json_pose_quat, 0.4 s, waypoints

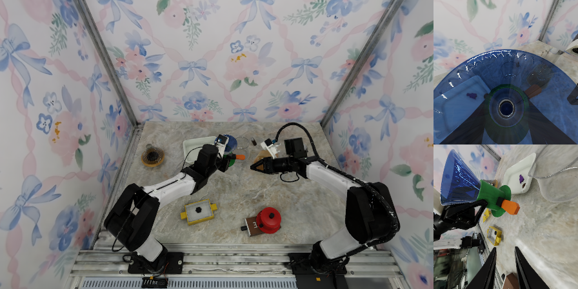R 336 -84 155, 18 86 -48, 39 -51 -77, 30. L 396 46 180, 79 -46 -41, -51 -86 0, 58. Camera -120 83 879, 63 0 -78, 0 -100 1
{"right": {"position": [0.336, -0.084, 0.155], "rotation": [0.480, -0.849, -0.131, -0.179], "gripper": 0.030}, "left": {"position": [0.396, 0.046, 0.180], "rotation": [0.142, 0.810, -0.220, 0.525], "gripper": 0.058}}

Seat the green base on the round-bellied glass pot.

{"right": {"position": [0.358, -0.086, 0.163], "rotation": [0.572, -0.804, 0.031, -0.160]}, "left": {"gripper": 0.018}}
